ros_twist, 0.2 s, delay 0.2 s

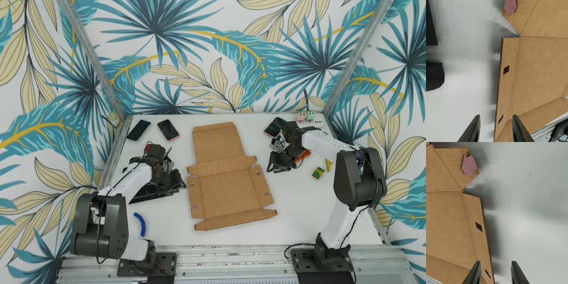R 337 -188 72, -1 37 -93, 7 -93 -37, 30. L 259 201 80, 12 -45 -88, 21 -86 47, 33. Camera -128 65 859, 62 0 -78, -2 -100 -2

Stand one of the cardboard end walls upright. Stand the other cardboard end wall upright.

right_twist: {linear: {x: 0.000, y: -0.001, z: -0.010}, angular: {x: 0.04, y: 0.02, z: 0.00}}
right_gripper: {position: 0.034}
left_twist: {linear: {x: 0.005, y: 0.004, z: -0.019}, angular: {x: 0.04, y: 0.04, z: 0.03}}
left_gripper: {position: 0.034}
